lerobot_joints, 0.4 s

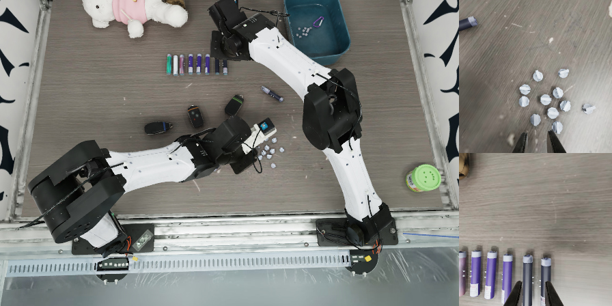R joints 35 140 125 -45 6 35, 500 15 62, 46 19 -87, 1 -98 -21, 20. L joints -58 98 48 2 3 4, 219 -52 45, 31 -59 -75, -89 -46 -1, 20. Camera -44 26 861, 29 -2 -96, -3 -100 1
{"right_j1.pos": 34.8, "right_j2.pos": 140.3, "right_j3.pos": 124.8, "right_j4.pos": -45.2, "right_j5.pos": 6.2, "right_j6.pos": 35.1, "right_grip.pos": 22, "left_j1.pos": -58.0, "left_j2.pos": 97.7, "left_j3.pos": 48.0, "left_j4.pos": 1.6, "left_j5.pos": 2.8, "left_j6.pos": 4.4, "left_grip.pos": 21}

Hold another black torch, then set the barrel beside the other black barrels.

{"right_j1.pos": 34.6, "right_j2.pos": 138.0, "right_j3.pos": 126.7, "right_j4.pos": -47.3, "right_j5.pos": 5.5, "right_j6.pos": 33.7, "right_grip.pos": 21, "left_j1.pos": -55.2, "left_j2.pos": 82.7, "left_j3.pos": 41.4, "left_j4.pos": -0.1, "left_j5.pos": -11.4, "left_j6.pos": -4.0, "left_grip.pos": 22}
